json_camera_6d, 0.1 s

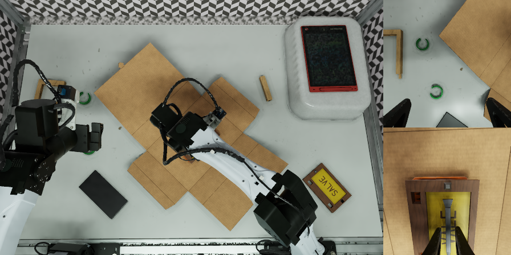R 18 40 829, 16 7 98, 71 68 -17, 17. L -275 -4 698, 5 -29 96, 99 10 -2, 91. Camera 851, 1 -25 -97
{"right": {"position": [0.018, 0.040, 0.829], "rotation": [0.684, -0.727, -0.059, 0.711, 0.683, -0.169], "gripper": 0.017}, "left": {"position": [-0.275, -0.004, 0.698], "rotation": [0.093, -0.951, -0.296, 0.995, 0.103, -0.016], "gripper": 0.091}}

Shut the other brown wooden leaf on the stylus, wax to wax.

{"right": {"position": [0.017, 0.040, 0.826], "rotation": [0.685, -0.727, -0.057, 0.711, 0.683, -0.168], "gripper": 0.016}, "left": {"position": [-0.275, -0.004, 0.698], "rotation": [0.093, -0.951, -0.295, 0.995, 0.103, -0.016], "gripper": 0.092}}
